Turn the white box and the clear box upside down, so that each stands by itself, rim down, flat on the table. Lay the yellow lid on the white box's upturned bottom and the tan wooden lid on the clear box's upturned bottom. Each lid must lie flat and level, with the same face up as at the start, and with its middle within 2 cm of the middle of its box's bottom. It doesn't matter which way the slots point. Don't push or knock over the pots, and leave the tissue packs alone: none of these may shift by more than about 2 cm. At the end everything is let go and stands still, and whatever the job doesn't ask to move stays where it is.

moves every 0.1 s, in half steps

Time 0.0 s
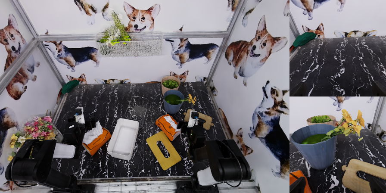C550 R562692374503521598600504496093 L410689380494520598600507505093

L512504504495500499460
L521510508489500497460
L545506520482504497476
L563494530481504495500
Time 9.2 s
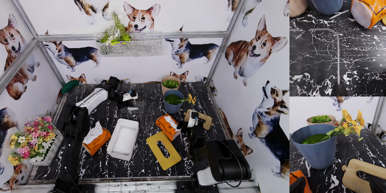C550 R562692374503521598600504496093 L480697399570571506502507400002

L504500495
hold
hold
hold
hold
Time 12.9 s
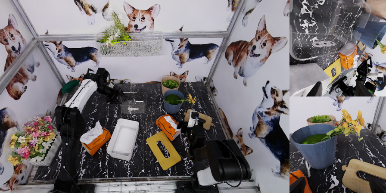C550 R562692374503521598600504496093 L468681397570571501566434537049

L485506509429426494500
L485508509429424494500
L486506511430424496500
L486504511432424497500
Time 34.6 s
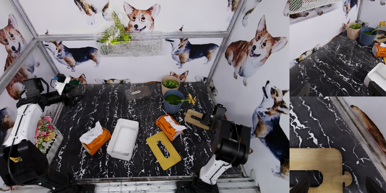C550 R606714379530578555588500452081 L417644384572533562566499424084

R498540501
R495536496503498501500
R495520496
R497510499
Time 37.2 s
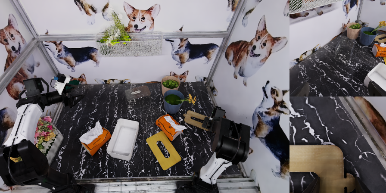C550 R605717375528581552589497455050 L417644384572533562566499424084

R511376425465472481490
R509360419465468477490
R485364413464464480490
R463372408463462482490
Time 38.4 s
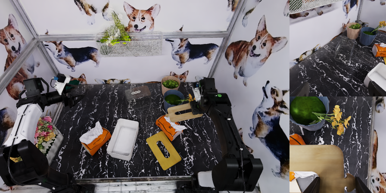C550 R566663371511587548597481512050 L417644384572533562566499424084

R369492592503488512490
R372500602506492513490
R375506609508494514490
R375508618513494513490
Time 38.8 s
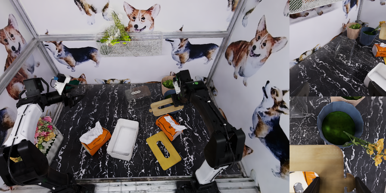C550 R545668385502590544596486523050 L417644384572533562566499424084

R381510627518496515490
R382510633520496518490
R388512639524496520490
R388514643525496522490
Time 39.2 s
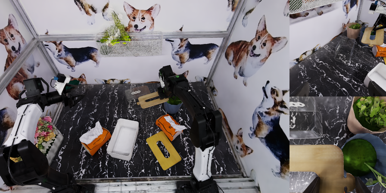C550 R527675404496588547596490527050 L417644384572533562566499424084

R393520643528496523490
R393524643529494524490
R405532628529494524490
R417534617529496524490
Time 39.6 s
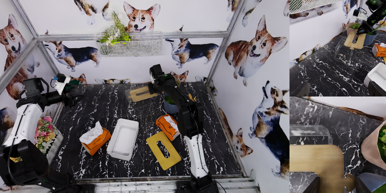C550 R514685423488583554596495529050 L417644384572533562566499424084

R438532587524496520490
R450526568522498517490
R465512542517498513490
R474504530515500509490
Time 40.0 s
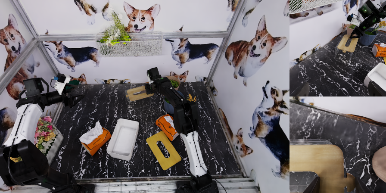C550 R509693431483580557595499530050 L417644384572533562566499424084

R481502519511500507490
R483502515509500506490
R484498512508500505490
R486498511507500503490
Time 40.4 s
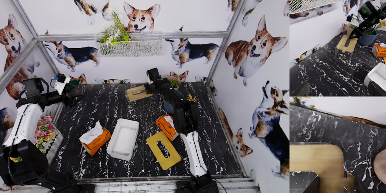C550 R508693431482579558595500530050 L417644384572533562566499424084

R487498510507500503490
R487498510507500503490
R486498508505500504490
R493500507
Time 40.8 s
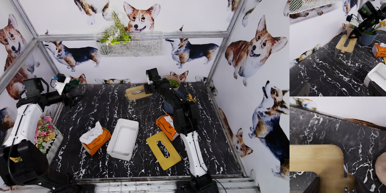C550 R507693432481578560595500531050 L417644384572533562566499424084

R496500505
hold
hold
hold
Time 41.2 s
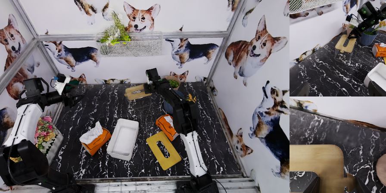C550 R506693433480577561595501530050 L417644384572533562566499424084

hold
hold
R502500499500500500514
hold
hold
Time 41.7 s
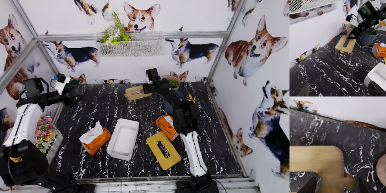C550 R506693433480577561595501530062 L417644384572533562566499424084

R502502499499500498488
R503502498499500498487
R502502499499500498492
hold
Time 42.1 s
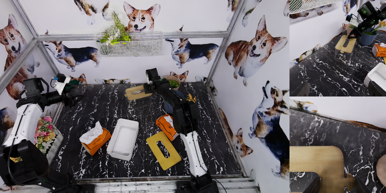C550 R506693433480577561595501530051 L417644384572533562566499424084

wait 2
R502488496
R505476492496500498500
R503460489496496493500
R498442489499492491500
R488448465500474477500
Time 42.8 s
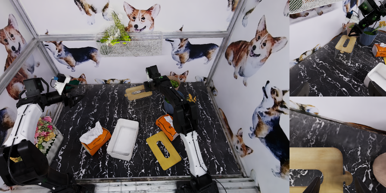C550 R506687433480577561595499531051 L417644384572533562566499424084

R478466436498458462500
R467480400495440447500
R462468380497428438500
R467448370502420438500
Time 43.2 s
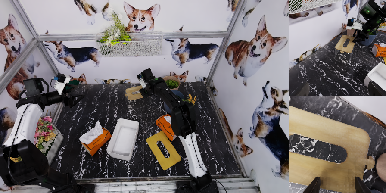C550 R500691419484585550580482557051 L417644384572533562566499424084

R475432375507418439500
R484440374506418440500
R487452375505418439500
R489466371504418437500
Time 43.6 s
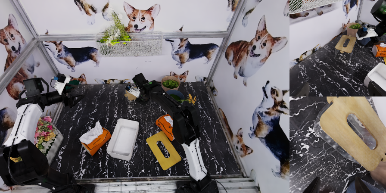C550 R494686399488589545543464583051 L417644384572533562566499424084

R490474368502418438500
R491476367504418437500
R492472371505420439500
R494474372506420438500
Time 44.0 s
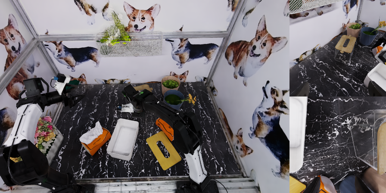C550 R488686379497591541494459591051 L417644384572533562566499424084

R496476374506420438500
R498480374506420438500
R501482375507422439500
R504486380507422439500
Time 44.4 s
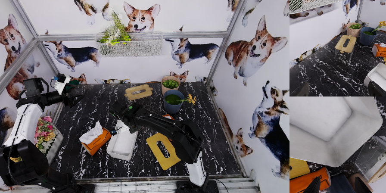C550 R483687358505590543447465578051 L417644384572533562566499424084

R507486381509422438500
R508490387510422440500
R512492389512422439500
R515492406512430446500
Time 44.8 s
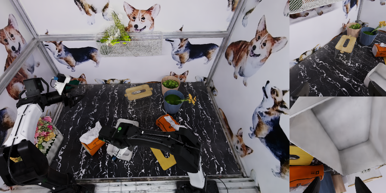C550 R479691338509587549414482548051 L417644384572533562566499424084

R516490420512438451500
R522486447510456463500
R524482467508470471500
R527480486506482480500
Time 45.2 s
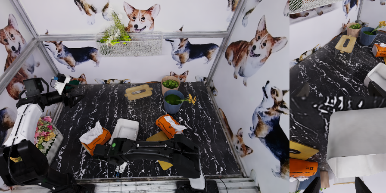C550 R477692328510584554404494527051 L417644384572533562566499424084

R528478497505490485500
R528480499503492486500
R528480499503494489500
R528480499503494489500
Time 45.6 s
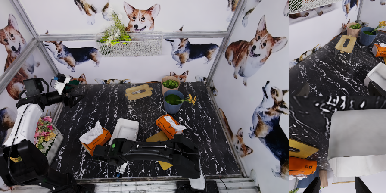C550 R478692328510583555403495525051 L417644384572533562566499424084

R528480499503496489500
R523480500502496492500
R516484500501498495500
R509490499
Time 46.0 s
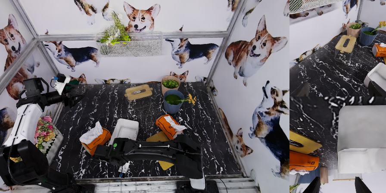C550 R480690328512582556403499523051 L417644384572533562566499424084

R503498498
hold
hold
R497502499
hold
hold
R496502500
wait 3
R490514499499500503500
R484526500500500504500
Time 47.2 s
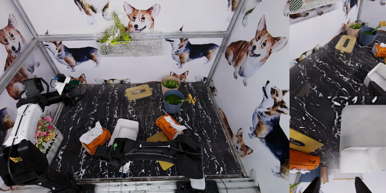C550 R481689328512582556403499523051 L417644384572533562566499424084

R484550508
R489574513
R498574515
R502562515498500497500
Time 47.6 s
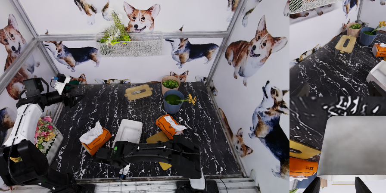C550 R480697328512582556402499522051 L417644384572533562566499424084

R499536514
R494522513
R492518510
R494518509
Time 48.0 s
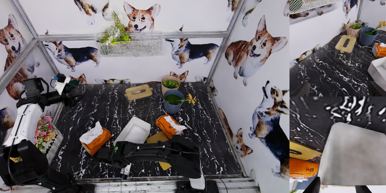C550 R481698329512582556402500522051 L417644384572533562566499424084

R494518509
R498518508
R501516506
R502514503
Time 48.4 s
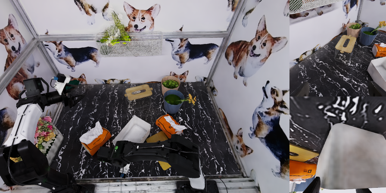C550 R480699330511582557403498523051 L417644384572533562566499424084

R502512499
R502510496
R501508495
R501508495
R501508495
R502508496
R502508496
R502506496
R502506496
R502506496
R502506496
R502506496
R502506496
R502506496
R502506496
R511504495498508497500
R517502494498518497500
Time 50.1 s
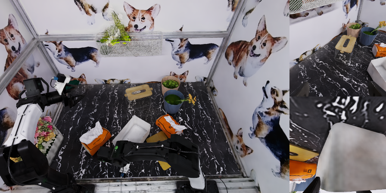C550 R480700331512581557403498524051 L417644384572533562566499424084

R526502493496536498500
R531496493495552499500
R528492492496554500500
R528490492498554501500
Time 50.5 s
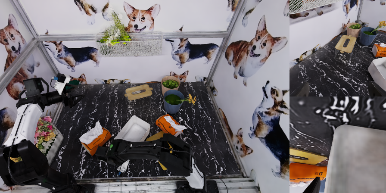C550 R482702331525582552409500542051 L417644384572533562566499424084

R522490494498540501500
R517488494501530502500
R511486495501518502500
R509484495501512502500
